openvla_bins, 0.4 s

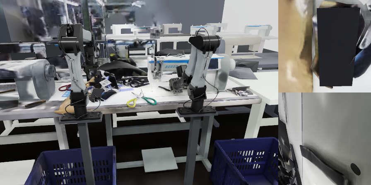R 210 -27 1318, -35 20 92, 21 97 -13, 0. L -293 -96 1210, 1 90 44, 100 -5 7, 36. Camera 510, -1 -92 -38

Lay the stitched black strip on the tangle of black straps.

123 131 144 129 129 129 0 128 128 128 128 128 128 101
